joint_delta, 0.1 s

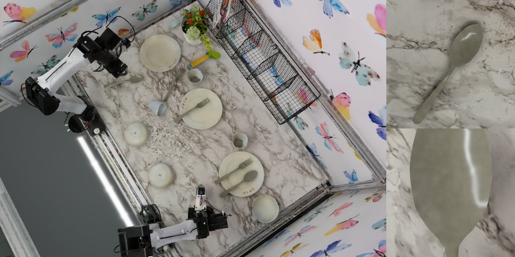R joints -25 77 40 -50 -18 -77, 211 -336 56, 18 27 -94, 82 -58 -1, 9. L joints 14 72 69 -73 2 1, 238 362 190, 23 4 -97, 21 -98 1, 89. Camera 197 -303 1445, 13 20 -97, 84 -54 0

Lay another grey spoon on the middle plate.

R502493507490497502491 L500500500500500500501
